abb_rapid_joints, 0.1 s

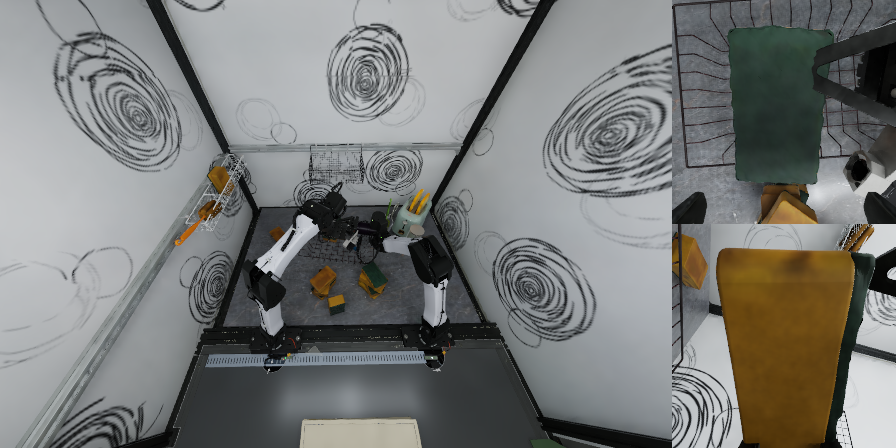R joints 25 118 71 49 -50 -106, 425 46 221, 24 97 1, -29 6 96, 25. L joints -37 104 114 -77 -11 -22, 346 83 261, 43 -8 -90, -23 -97 -2, 92. Camera -129 65 889, 64 -1 -77, -2 -100 0
T_ROB_R: MoveAbsJ [25.2,118.5,70.8,48.9,-50.4,-106.3], vmax, fine, tool0;
T_ROB_R: g_MoveTo 25.2;
T_ROB_L: MoveAbsJ [-36.8,104.0,113.7,-76.5,-11.0,-22.0], vmax, fine, tool0;
T_ROB_L: g_MoveTo 92.4;

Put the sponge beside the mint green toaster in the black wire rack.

T_ROB_R: g_MoveTo 0.0;
T_ROB_L: MoveAbsJ [-34.7,104.4,108.9,-70.3,-10.0,-19.3], vmax, fine, tool0;
